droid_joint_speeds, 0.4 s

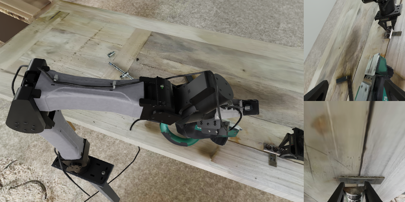R joints -17 102 63 -55 -13 70, 286 -353 29, 0 25 -97, -100 -3 0, 32. L joints -68 88 77 -24 -23 27, 233 -84 260, 65 -55 -52, -74 -33 -58, 91. Camera -118 -1 705, 55 20 -81, 34 -94 0

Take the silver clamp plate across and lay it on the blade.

[0.00, 0.00, -0.01, 0.01, 0.00, -0.02, 1.00, 0.00, 0.00, 0.00, 0.00, 0.02, -0.01, 0.00]
